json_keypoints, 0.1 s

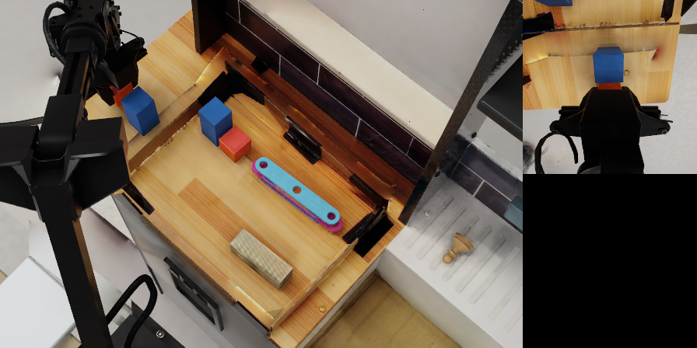R 272 284 43, 0 1 -100, -99 12 1, 28. Camera 28 -152 857, 30 25 -92, 64 -77 0
{"arm": {"points": [272.8, 283.8, 162.5, 296.3, 281.6, 42.4, 248.2, 287.4, 42.7]}}

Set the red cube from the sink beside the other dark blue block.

{"arm": {"points": [272.0, 281.5, 161.6, 291.0, 280.0, 41.6, 253.4, 284.6, 41.6]}}
